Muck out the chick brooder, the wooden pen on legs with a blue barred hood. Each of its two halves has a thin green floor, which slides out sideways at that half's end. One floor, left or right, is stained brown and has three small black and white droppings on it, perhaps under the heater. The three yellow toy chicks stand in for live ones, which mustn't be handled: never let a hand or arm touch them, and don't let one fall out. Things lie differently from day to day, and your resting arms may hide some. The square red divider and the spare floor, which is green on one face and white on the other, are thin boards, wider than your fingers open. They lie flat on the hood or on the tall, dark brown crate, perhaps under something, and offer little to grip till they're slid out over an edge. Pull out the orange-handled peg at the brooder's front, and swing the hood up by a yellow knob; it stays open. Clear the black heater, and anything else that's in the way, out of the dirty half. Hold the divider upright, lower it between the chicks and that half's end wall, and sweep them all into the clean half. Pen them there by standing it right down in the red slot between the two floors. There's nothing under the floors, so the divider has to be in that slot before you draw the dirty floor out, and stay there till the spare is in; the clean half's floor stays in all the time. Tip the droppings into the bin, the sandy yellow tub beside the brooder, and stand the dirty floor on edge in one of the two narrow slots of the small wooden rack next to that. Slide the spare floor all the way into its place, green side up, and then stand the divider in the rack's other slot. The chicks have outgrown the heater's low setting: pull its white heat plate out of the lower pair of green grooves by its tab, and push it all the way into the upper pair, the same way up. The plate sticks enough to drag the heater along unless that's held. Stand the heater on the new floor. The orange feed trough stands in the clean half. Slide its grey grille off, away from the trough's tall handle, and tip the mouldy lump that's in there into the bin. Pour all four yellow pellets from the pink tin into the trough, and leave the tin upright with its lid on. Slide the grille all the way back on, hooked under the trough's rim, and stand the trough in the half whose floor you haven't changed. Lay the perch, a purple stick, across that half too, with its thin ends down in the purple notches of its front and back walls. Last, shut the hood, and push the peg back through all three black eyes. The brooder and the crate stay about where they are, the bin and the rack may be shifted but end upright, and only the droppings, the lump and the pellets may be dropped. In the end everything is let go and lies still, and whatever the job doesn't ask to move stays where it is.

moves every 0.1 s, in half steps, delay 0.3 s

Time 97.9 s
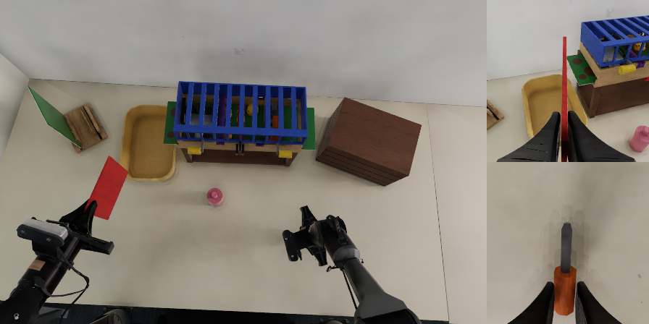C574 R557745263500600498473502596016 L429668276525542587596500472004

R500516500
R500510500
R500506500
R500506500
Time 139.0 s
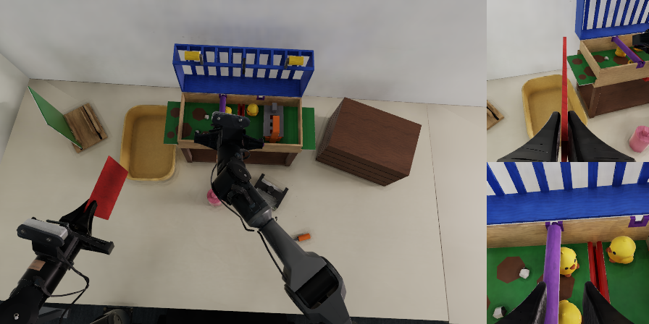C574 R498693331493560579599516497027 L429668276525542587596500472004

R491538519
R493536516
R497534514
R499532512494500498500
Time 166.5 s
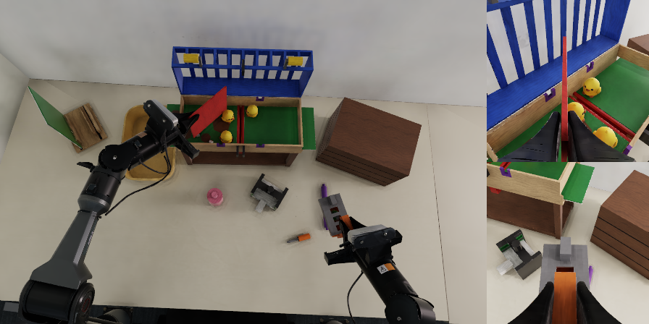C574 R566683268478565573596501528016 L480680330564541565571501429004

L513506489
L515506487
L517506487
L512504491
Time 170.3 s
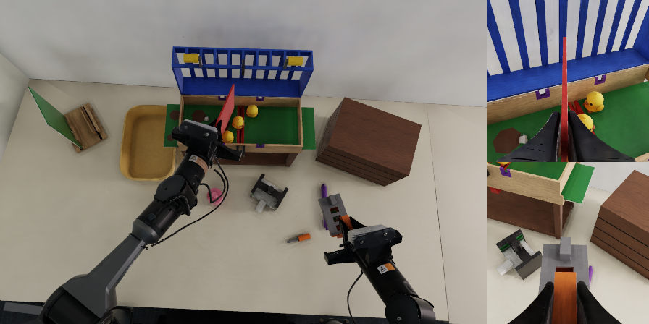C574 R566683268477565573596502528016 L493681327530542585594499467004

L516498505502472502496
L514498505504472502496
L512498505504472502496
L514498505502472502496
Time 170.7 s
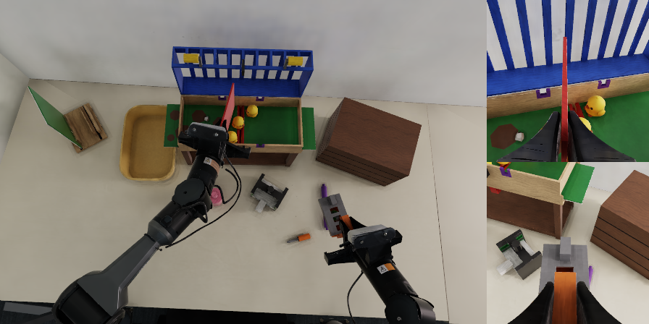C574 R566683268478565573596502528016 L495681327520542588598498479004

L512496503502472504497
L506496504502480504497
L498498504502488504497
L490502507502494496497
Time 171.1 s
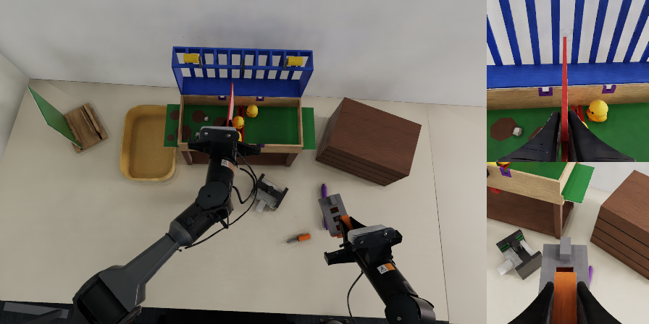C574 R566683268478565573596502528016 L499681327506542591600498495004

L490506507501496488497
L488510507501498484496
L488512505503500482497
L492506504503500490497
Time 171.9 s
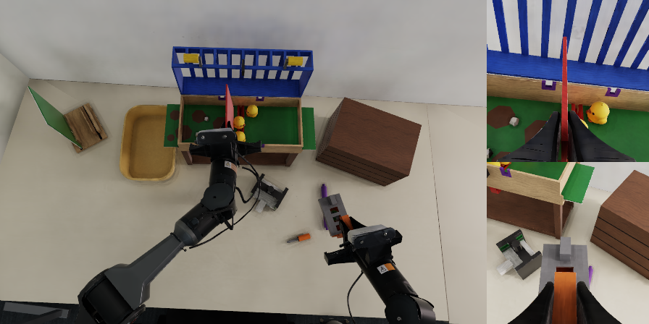C574 R566683268478565573596502528016 L498684327504542591599487502004

L532494504
L522496503
L516496503
L514496505
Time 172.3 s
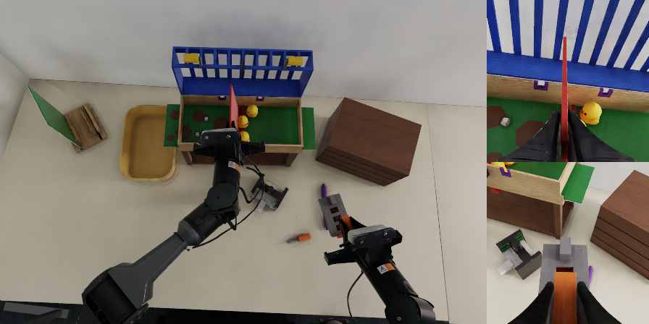C574 R566683268478565573596502528016 L501684327505542591599486501004

L514496505
L512496505
L506498504
L502496504
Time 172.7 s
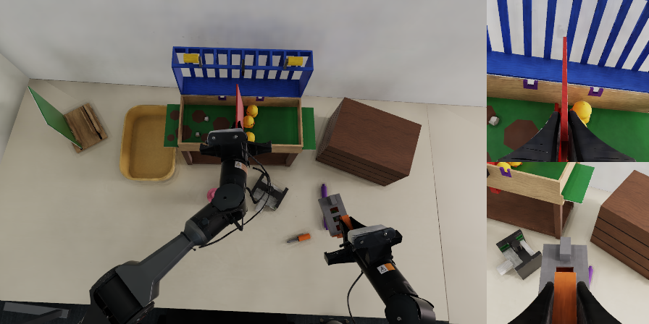C574 R566683268478565573596502528016 L504684327506542591599485501004

L502492504503500518496
L502488506504500532497
L500490504504500528496
L498494504503498520497
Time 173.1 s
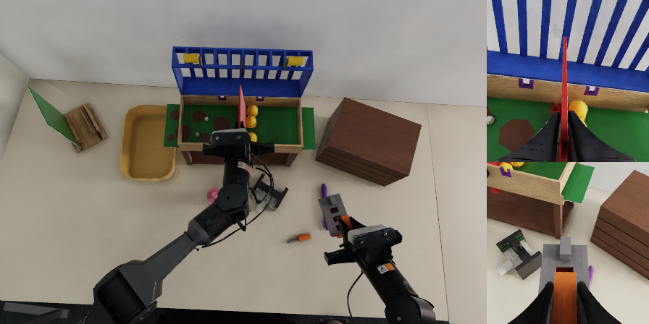C574 R566683268478565573596502528016 L506684327505542591599487500004

L496498504503498510497
L496498506502498508496
L498498506502500506496
L498496504502500506496
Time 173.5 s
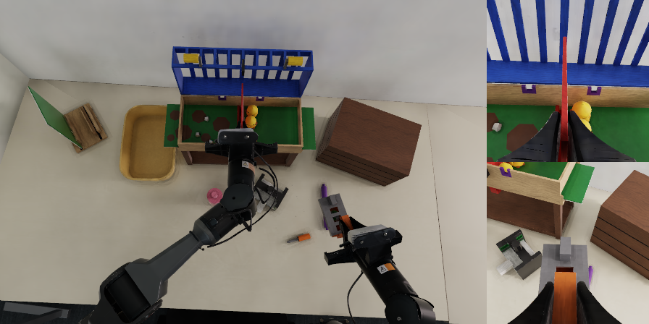C574 R566683268477565573596502528016 L506683327502541591600497500004

L498496504
L498496504
hold
hold
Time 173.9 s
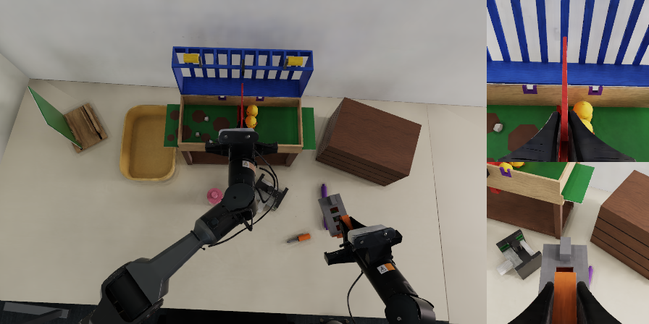C574 R566683268477565573596502528016 L506683327501541591600498500004

hold
L498502500
L500506500500500504496
L500506500
L500508500
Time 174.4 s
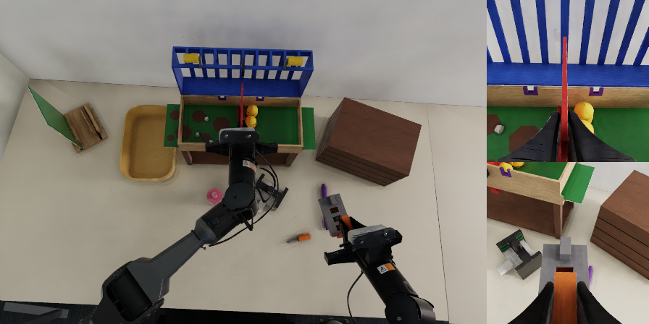C574 R566683268477565573596502528016 L506683327501541591600499500004

L500516500
L502524500
L502524498
L502530498
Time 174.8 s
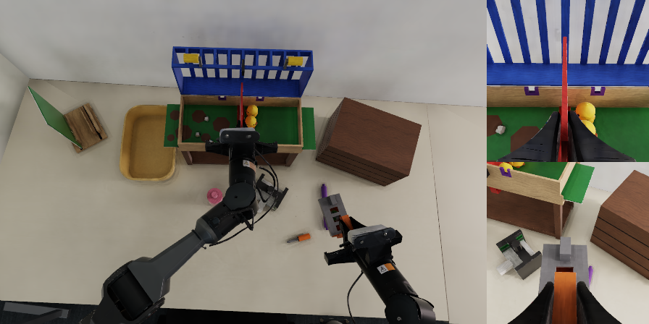C574 R566683268477565573596502528016 L506683327500541591600501500004

L502530498
L502534498
L502532498
L502538498
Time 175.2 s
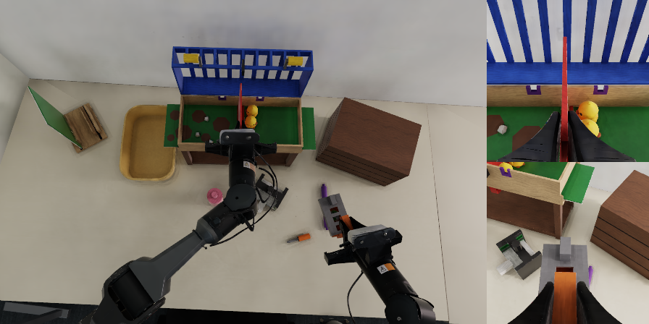C574 R566683268477565573596502528016 L505684327499540592600502501004

L502544500494500498496
L502550500494500498496
L502552500492500498496
L504552500492500498496
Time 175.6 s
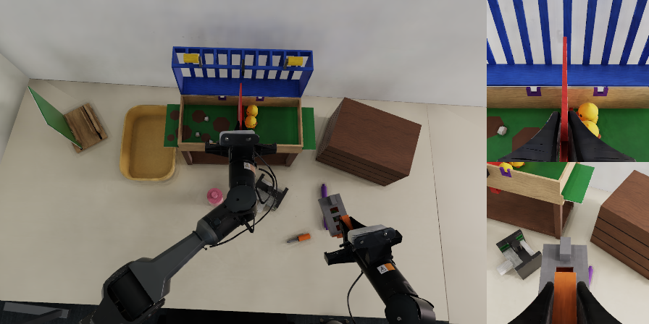C574 R566683268477565573596502528016 L505684327499538593600501501004

L506552500492502498496
L504552500490502499497
L504552500490502499496
L506552500490502499496
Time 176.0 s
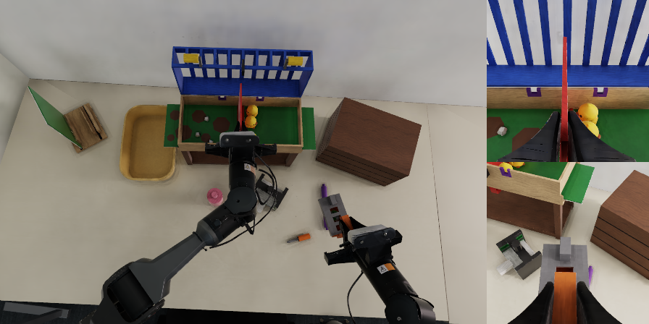C574 R566683268477565573596502528016 L505684327499537593600501501004

L506552500490502499496
L504548500490500499496
L504548500490500499496
L504548500490500499496
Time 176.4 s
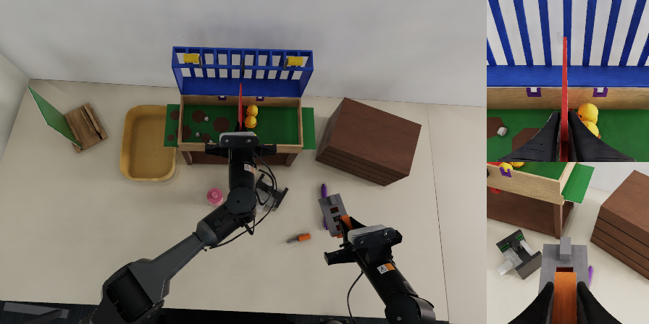C574 R566683268478565573596502528016 L505684327499537593600501501004

L504546500492500498496
L504546500492500498496
L504546500492500498496
L506546500490500501496
L504546500490500501497
L506546500490502501497
L506544500492502500497
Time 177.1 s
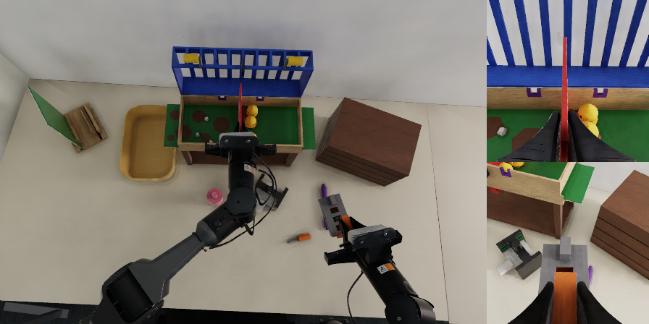C574 R566683268478565573596502528016 L505684327499536593600501501004

L504544500492502500497
L504544500490500501497
L506546500490500501497
L500500500500500500497
hold
L502508500
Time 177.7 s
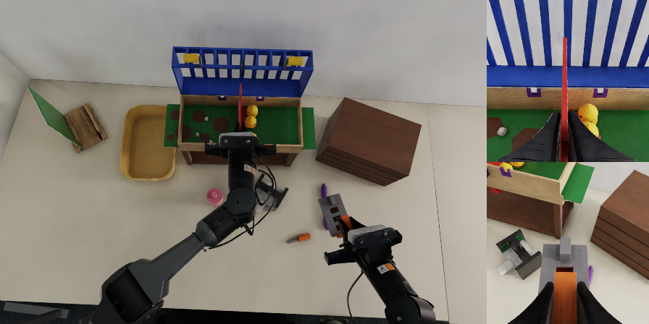C574 R566683268477565573596502528016 L505684327499536593600501501004

L502508500
L500508500
L500508500
L502508500
L502508500
L500506500
L504496498494500500497
L506484498488502499497
L506484498490502501497
L500478498
L494460498
L494454498506500498496
L494454498506500498496
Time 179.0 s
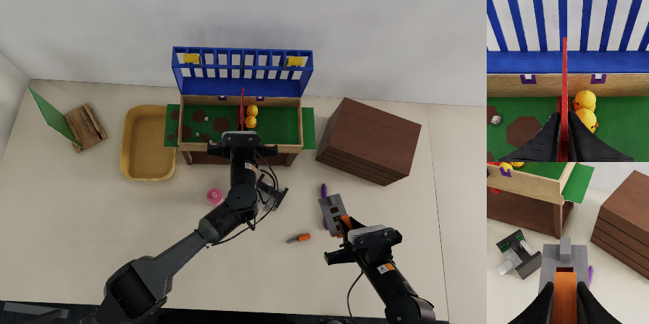C574 R566683268477565573596502528016 L507689327500543590600502500004

L494454498506498498496
L494458498506498498497
L496464498506500498496
L496476496
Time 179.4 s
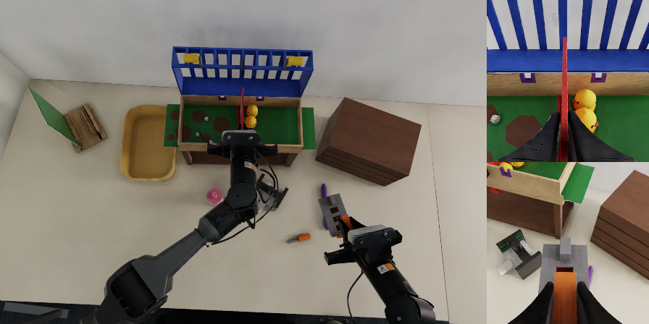C574 R566683268477565573596502528016 L507688327500544590600502500004

L498490498
hold
hold
hold
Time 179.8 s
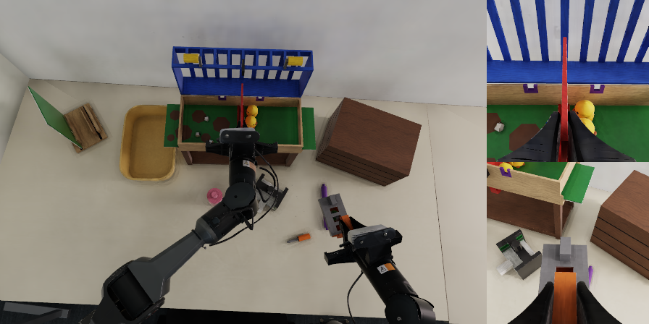C574 R566683268477565573596502528016 L506683327500542591600500500004

hold
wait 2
L502504500
L502504500
L500504500
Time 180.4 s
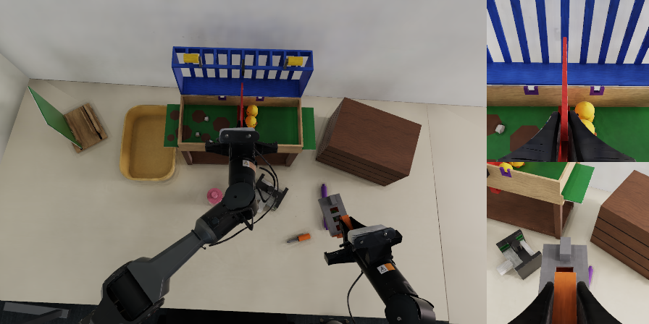C574 R566683268477565573596502528016 L506683327500541591600500500004

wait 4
L500504500
L500508500
L500508500
L500504500
L500512500
L502522500
L502530500
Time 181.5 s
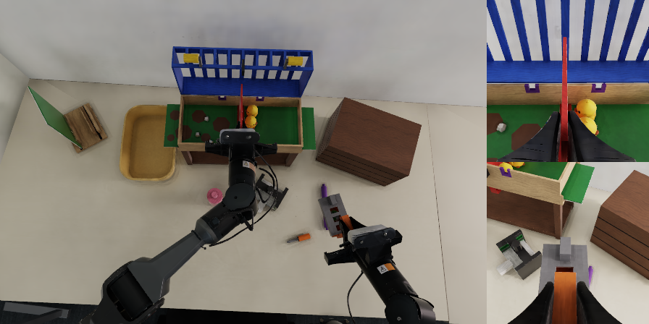C574 R566683268477565573596502528016 L506684327500542591600501500004

L500532502
L498534502
L498526502
L498520502
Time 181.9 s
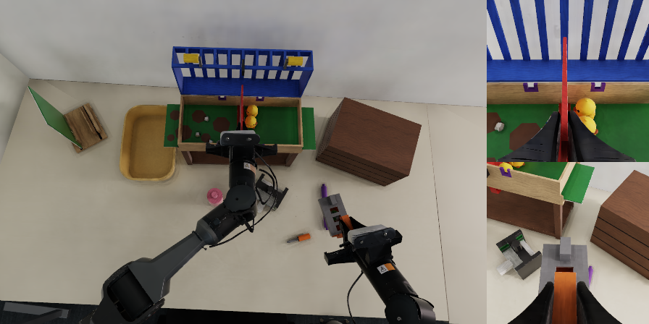C574 R566683268477565573596502528016 L506686327500541591600501500004

L498518502
L498520504
L500522504
L500516504
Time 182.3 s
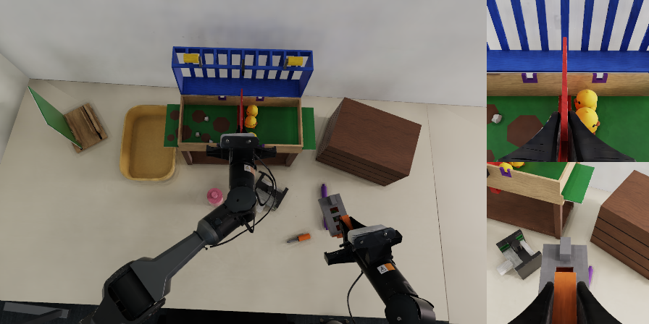C574 R566683268477565573596502528016 L506690326500541591600501500004

L500510502
L498510502
L500510502
L500510502
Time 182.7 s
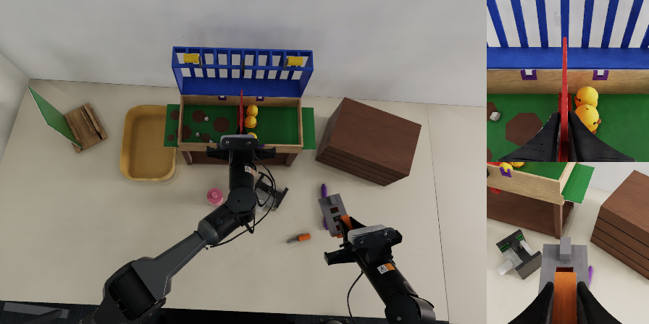C574 R566683268477565573596502528016 L506691327500541591600501500004

L500510502
L500508502
L500508502
L500508500
L500508500
L500506500
L500506500
L500506500
L502506500
L500504500
L500504500
L500504500
L500504500
L500504500
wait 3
L500502500498500500525
L500504500498500500525
L500500500500500500517
L498482500
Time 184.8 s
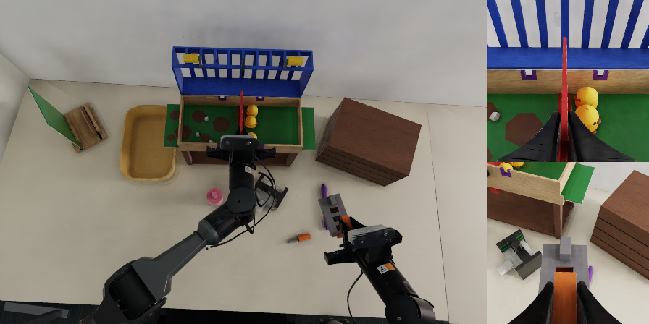C574 R566683268477565573596502528016 L506691327500541591600501500007

L498474502
L498474502
L498476500
L498448500
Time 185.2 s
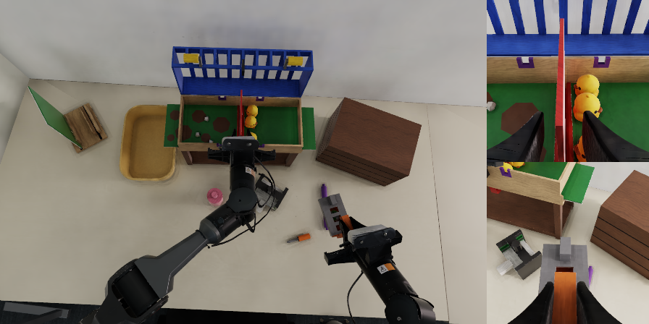C574 R566683268477565573596502528016 L506695326500543590600502500027

L500424502
L498422500
L494452498
L494484496
L492506468492508502516
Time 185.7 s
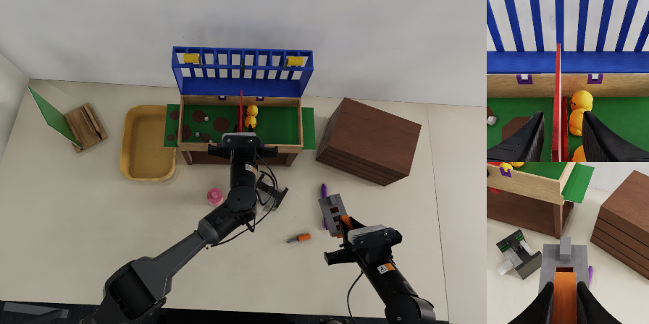C574 R566683268477565573596502528016 L507687327502541591600500498027

L493510438490520505516
L494510430490524505508
L502508424488530505500
L507512415486534505500
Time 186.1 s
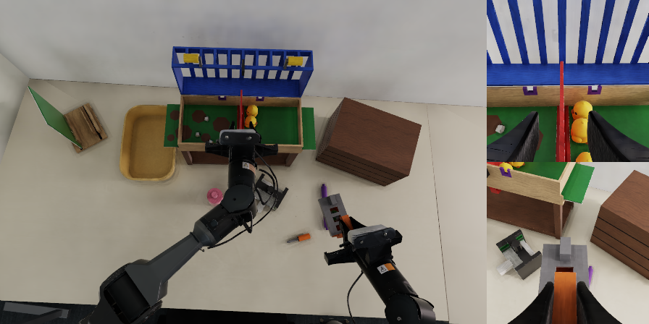C574 R566683268477565573596502528016 L505682325502542591600501497039

L508514423488530505500
L508516419486532507500
L505520416482536509500
L507520436486530507500
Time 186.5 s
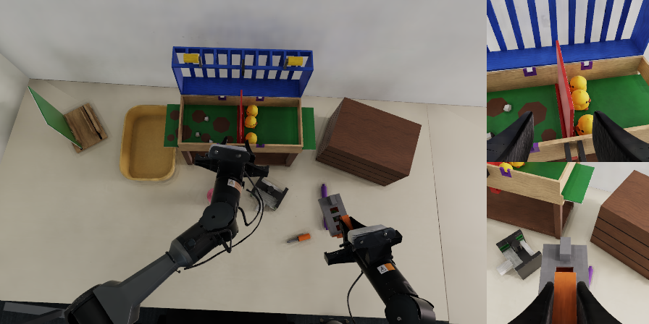C574 R566683268477565573596502528016 L503681313514547587598502483043

L505518436486532507500
L502520430484536507500
R470498506500494502490 L502516434486538507500
R441498511500486502490 L503510444488534503500
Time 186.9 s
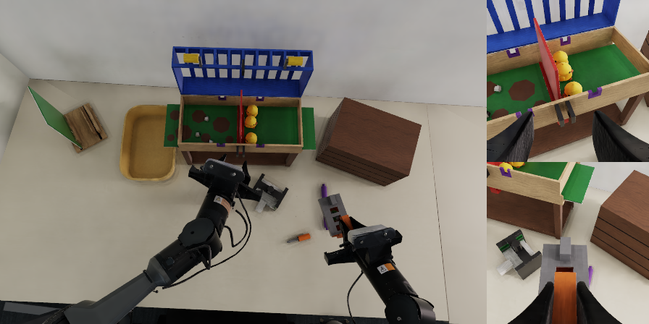C574 R566683268477565573596502528016 L502682302527553580594504466043

R419496516500480502490 L504506456492532500500
R441496517500486500490 L504506468494524500500
R439492521502486500490 L507504474494522500500
R433494524502484500490 L507504474494522500500
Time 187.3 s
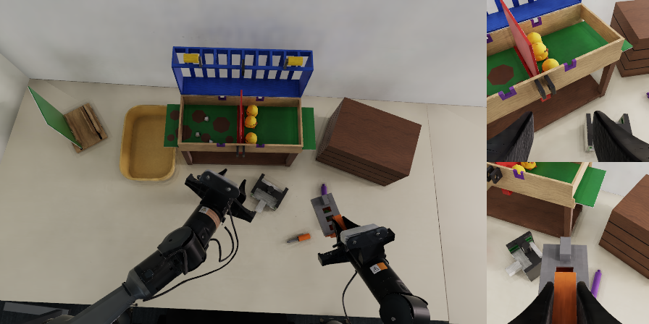C574 R560683268473564572594502534016 L502683292539559570586504449043

R419494526502480500490 L505504474494524500500
R437494521502486500490 L505504478494518498500
R437494521502486498490 L505504478494520498500
R429492524504484500490 L505506476492522500500
